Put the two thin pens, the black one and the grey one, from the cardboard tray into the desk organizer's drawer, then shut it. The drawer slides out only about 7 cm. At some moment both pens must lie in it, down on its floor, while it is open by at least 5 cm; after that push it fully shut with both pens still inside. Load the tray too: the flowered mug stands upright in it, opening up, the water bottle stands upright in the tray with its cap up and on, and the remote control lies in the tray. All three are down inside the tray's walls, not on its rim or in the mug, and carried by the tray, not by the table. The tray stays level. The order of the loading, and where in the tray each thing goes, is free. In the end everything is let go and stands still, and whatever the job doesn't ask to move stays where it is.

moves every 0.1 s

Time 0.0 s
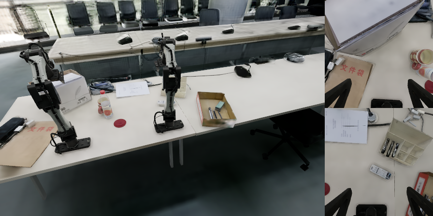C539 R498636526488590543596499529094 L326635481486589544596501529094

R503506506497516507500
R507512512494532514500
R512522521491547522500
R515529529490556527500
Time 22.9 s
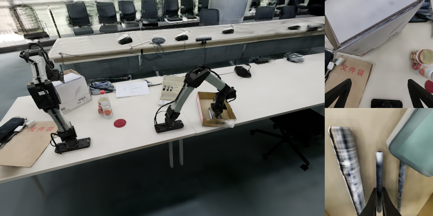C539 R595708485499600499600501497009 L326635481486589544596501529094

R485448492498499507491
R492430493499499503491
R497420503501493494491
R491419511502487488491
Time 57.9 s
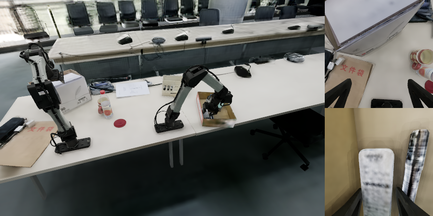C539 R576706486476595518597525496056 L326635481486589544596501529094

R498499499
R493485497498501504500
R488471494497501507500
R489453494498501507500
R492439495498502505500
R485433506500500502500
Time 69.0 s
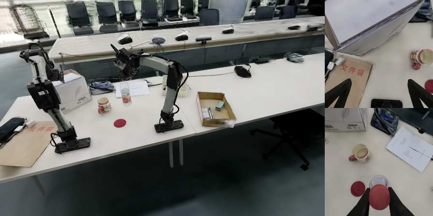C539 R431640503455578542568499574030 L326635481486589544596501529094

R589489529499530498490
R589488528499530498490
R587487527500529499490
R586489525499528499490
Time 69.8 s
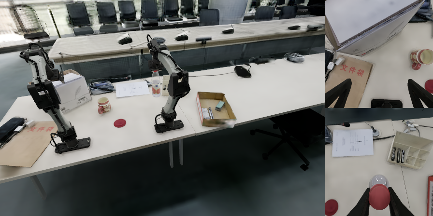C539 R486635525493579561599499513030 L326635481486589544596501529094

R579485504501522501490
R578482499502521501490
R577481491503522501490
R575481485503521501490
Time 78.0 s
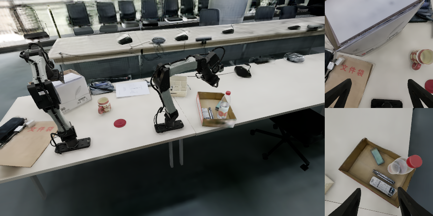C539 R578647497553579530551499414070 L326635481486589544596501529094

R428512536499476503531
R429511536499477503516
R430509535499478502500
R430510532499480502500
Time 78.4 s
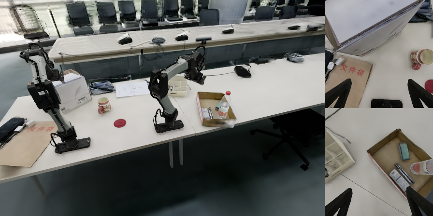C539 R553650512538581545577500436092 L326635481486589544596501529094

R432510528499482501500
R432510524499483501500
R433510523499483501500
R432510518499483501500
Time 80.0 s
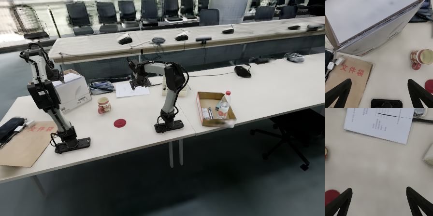C539 R449668517480589542588498547092 L326635481486589544596501529094

R411498499502475504500
R411500497501474503500
R411502494501472503500
R413503493500472502500
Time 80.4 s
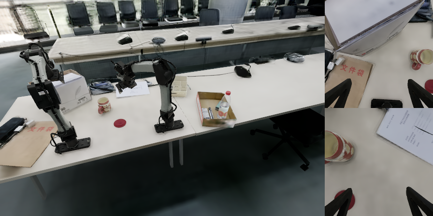C539 R423671514471590533572498569092 L326635481486589544596501529094

R414504491500472502500
R418504492500473502500
R425506491499475500500
R438507492499479499500
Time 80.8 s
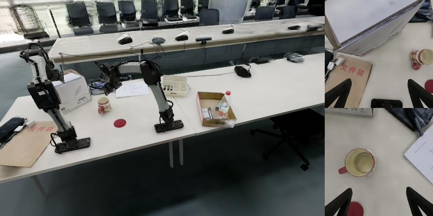C539 R396672513461589525551499586092 L326635481486589544596501529094

R449508492498482498500
R464507493498487498500
R472505496499491499500
R485505497499495499500
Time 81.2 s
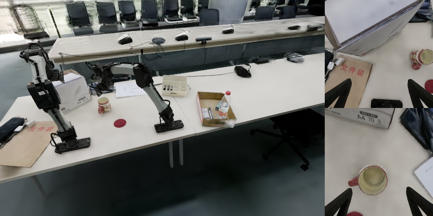C539 R383673512458588520541499591092 L326635481486589544596501529094

R493505498499497499500
R498506498498498498500
R498506499
R497505499
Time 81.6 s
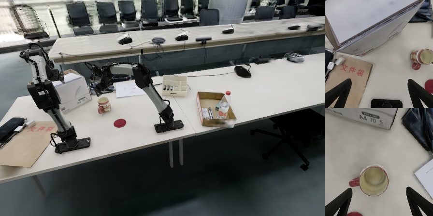C539 R383673511458589519539499592092 L326635481486589544596501529094

R497505499
R498505499
R500504499
hold
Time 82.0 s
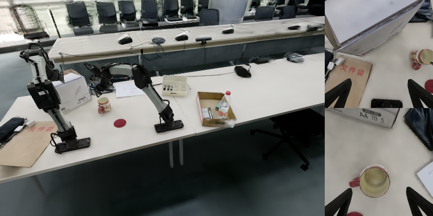C539 R382675511459590518538499592092 L326635481486589544596501529094

hold
hold
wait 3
R496503498501500502500
R492506495501500503500
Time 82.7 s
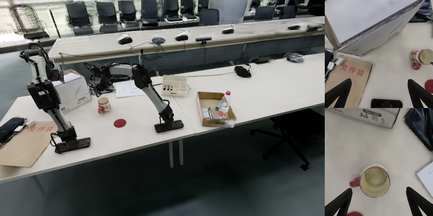C539 R382675511459590517538500592092 L326635481486589544596501529094

R491514494502500504500
R491521494502500504500
R493525497502501504500
R493521502502502505500
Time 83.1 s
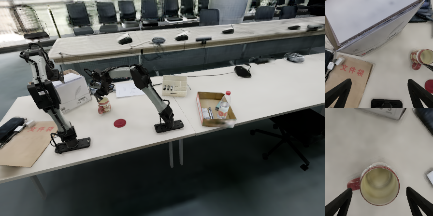C539 R382684508461591516536500593092 L326635481486589544596501529094

R495518503502502505500
R498519502502502503500
R498511502502502503500
R497503503502502504500
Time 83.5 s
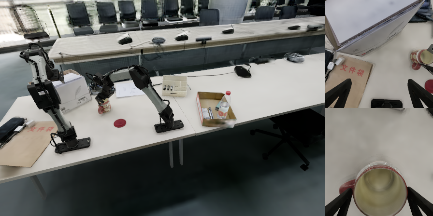C539 R383691508462591515536500593092 L326635481486589544596501529094

R495498503502502504500
R496498502502502504500
R497498502501502503500
R498498502501502503500
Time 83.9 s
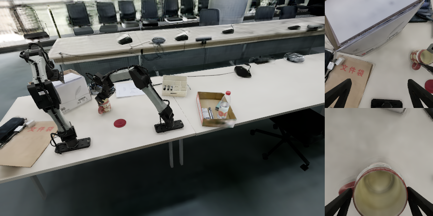C539 R382691508460590516536500593092 L326635481486589544596501529094

R498497502501502503500
R499496501
R499494501
R500493500
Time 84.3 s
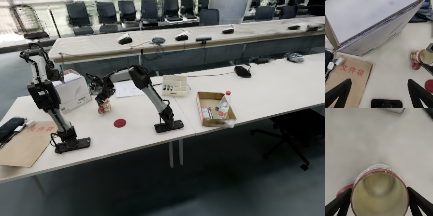C539 R381692508459590517537500593092 L326635481486589544596501529094

R500493500
R501493499
R501493499
R501493499
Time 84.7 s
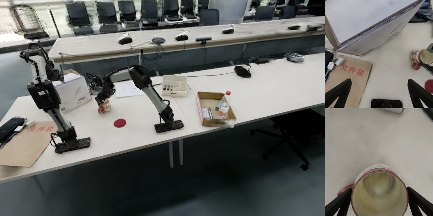C539 R382691508459589517538500592092 L326635481486589544596501529094

R500494500
R500498500
hold
hold
hold
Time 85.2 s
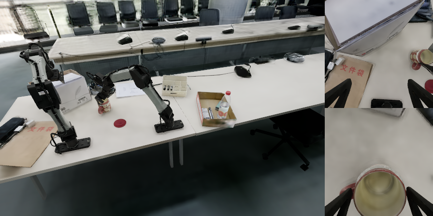C539 R381690508458589517538500592092 L326635481486589544596501529094

R500501500500500499473
R500501500500500499473
R500501500500500499484
R500501500500500499484
R500501500500500499484
R504486499499501498490
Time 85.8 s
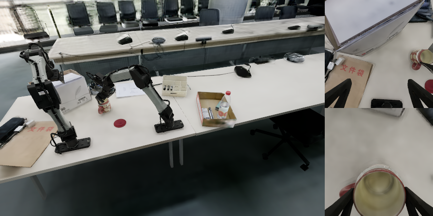C539 R382690508459589517538500592082 L326635481486589544596501529094

R509472499499502496490
R526459505500509499490
R540452513502515503490
R564455517502521504490
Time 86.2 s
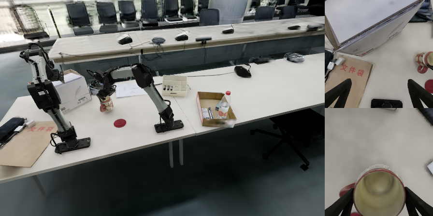C539 R390683507464591518543500590082 L326635481486589544596501529094

R579457521503525504490
R586464525503527504490
R587472525503527503490
R586479521502525502490
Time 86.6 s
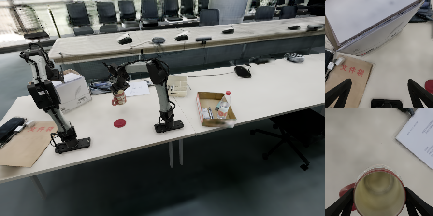C539 R417673512468591527564500577082 L326635481486589544596501529094

R585483519502524501490
R585484517502524501490
R585485516502523501490
R585487516502523500490
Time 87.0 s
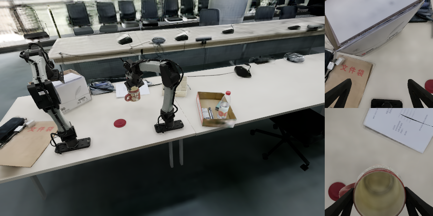C539 R444668516475591534580500559082 L326635481486589544596501529094

R584489515502522500490
R583491514502521500490
R582492513501519499490
R581493512501517499490
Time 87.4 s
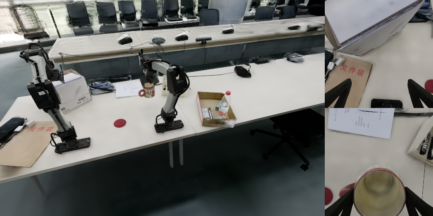C539 R473663522486590541594499534082 L326635481486589544596501529094

R578494512501516500490
R577496509501515501490
R576496508501514501490
R576496506502514501490
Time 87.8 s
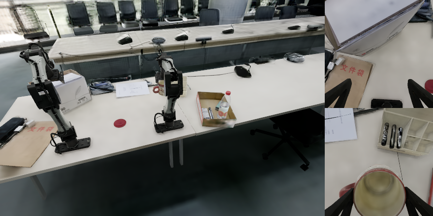C539 R501661525498590543600499508082 L326635481486589544596501529094

R576495506502514501490
R577493505503514501490
R578492507504515500490
R579491509505515500490
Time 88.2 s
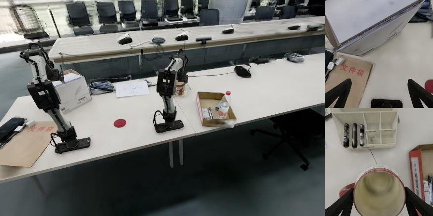C539 R529661523508591541598499482082 L326635481486589544596501529094

R581491511505516499490
R583491511506517499490
R586491512506518498490
R589493512507518497490
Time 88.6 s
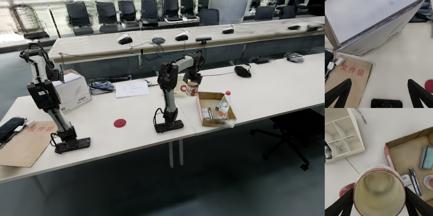C539 R555661522517592535591500458082 L326635481486589544596501529094

R591493513507518496490
R589495513507518496490
R587495512507517495490
R575500512507515494490
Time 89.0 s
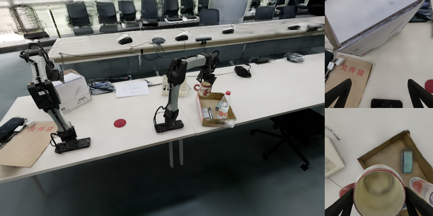C539 R580662523524592532581500441082 L326635481486589544596501529094

R566504511507513494490
R543510508506508495490
R527514506504505496490
R517509505504503496490
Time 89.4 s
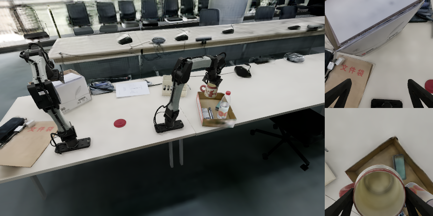C539 R589666523527591531576500435082 L326635481486589544596501529094

R514507505504502497490
R513504504504502497490
R513502505504502496490
R513503504504502497490
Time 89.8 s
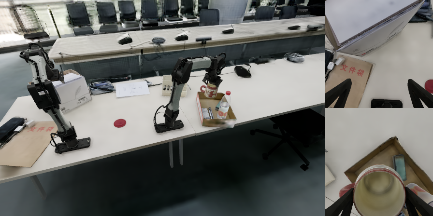C539 R590667524527591531576500435082 L326635481486589544596501529094

R512503504503502497490
R511501503503501497490
R509501503503501498490
R506502503
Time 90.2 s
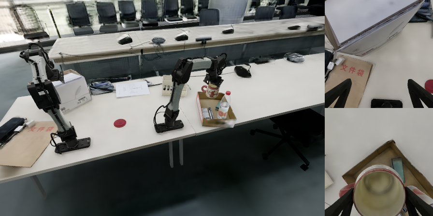C539 R592667524530589533575499434082 L326635481486589544596501529094

R503502503
R500502502
R498500502
R498499501
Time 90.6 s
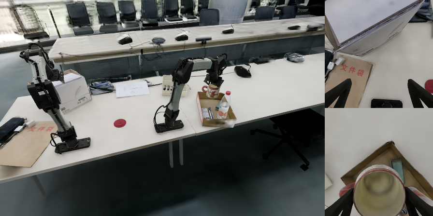C539 R593668524530589533575499434082 L326635481486589544596501529094

R498499501
R498499501
hold
hold
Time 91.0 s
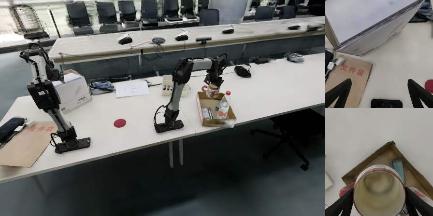C539 R593668525530589534575500434082 L326635481486589544596501529094

hold
R503508502501500498490
R506517504502500496490
R504529502502500496490
R502532501502500496490
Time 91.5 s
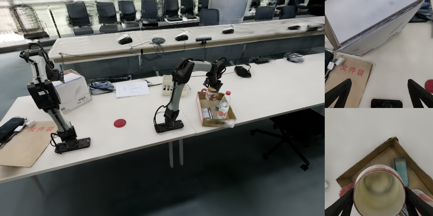C539 R592677524529590533575500434082 L326635481486589544596501529094

R503526501502500496490
R504518502502500496490
R507511504503500495490
R506511504502500496490
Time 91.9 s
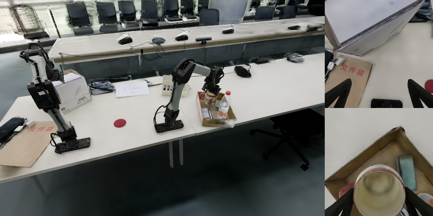C539 R591685524529590533575500434082 L326635481486589544596501529094

R503513501
R501515500500500499490
R501512500
R502506500
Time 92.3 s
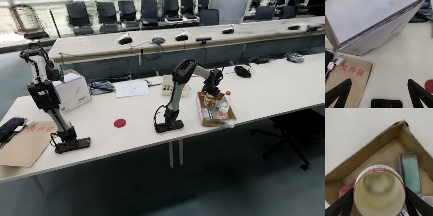C539 R591689523529590533575500434082 L326635481486589544596501529094

R503502501
R503501501
R502502501
R501502500
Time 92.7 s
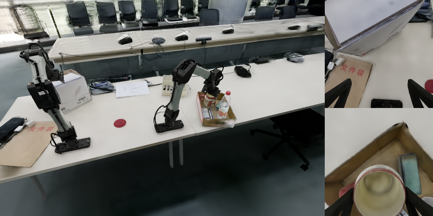C539 R591689524530589534575500434082 L326635481486589544596501529094

R501502500
R500502499
R500502499
hold
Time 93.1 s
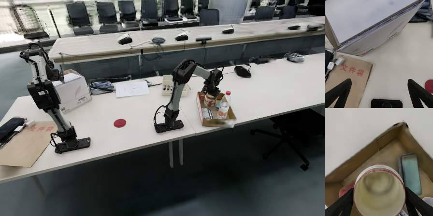C539 R591689524530589534575500434082 L326635481486589544596501529094

hold
hold
R500500500499500500514
R500500500499500500512
R500500499499500500510
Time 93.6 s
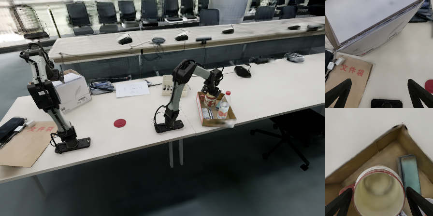C539 R592689524531589535575500434092 L326635481486589544596501529094

R499502498
R498502497
R498502498
R494494495497500503500
R490485492496500505500
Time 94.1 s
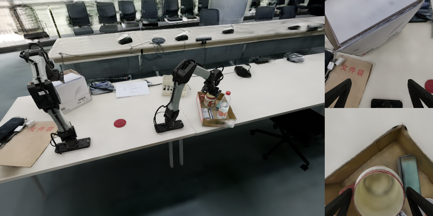C539 R592688524530589534575500434092 L326635481486589544596501529094

R489472490496500505500
R488462489497500504500
R487458488498500503500
R487455487499500501500
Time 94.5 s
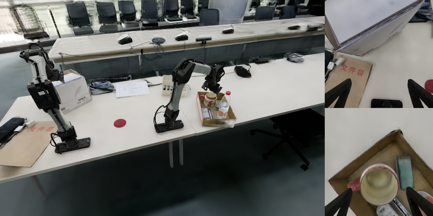C539 R591681524528590533575501434092 L326635481486589544596501529094

R490459488500500499500
R493464490501500498500
R493476491
R493484492
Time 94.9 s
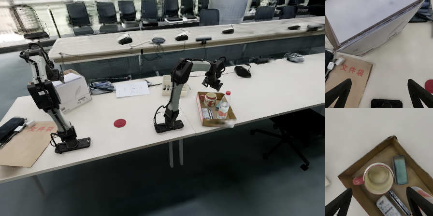C539 R591673523530589534575500433092 L326635481486589544596501529094

R493487493
R494487493
R495487494
R496487495
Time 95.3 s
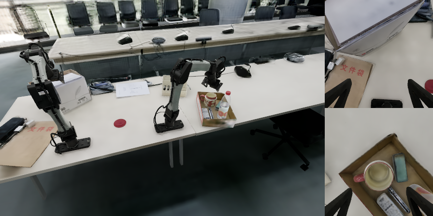C539 R590671521530590533575500433092 L326635481486589544596501529094

R498491497
R499496499
hold
R500502500
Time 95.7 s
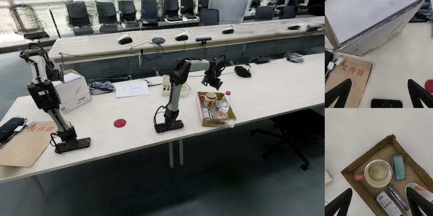C539 R589669521530589534575500434092 L326635481486589544596501529094

R501502501
R501502501
R501502501
hold
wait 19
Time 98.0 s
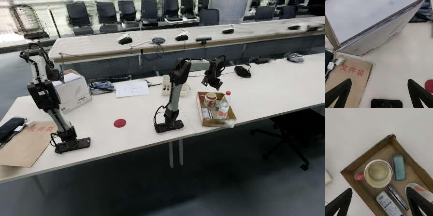C539 R589669521530589534575500434092 L326635481486589544596501529094

hold
hold
hold
hold
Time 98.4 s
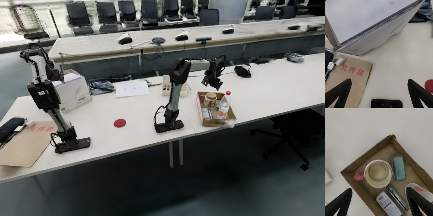C539 R589669521530589534575500434092 L326635481486589544596501529094

done
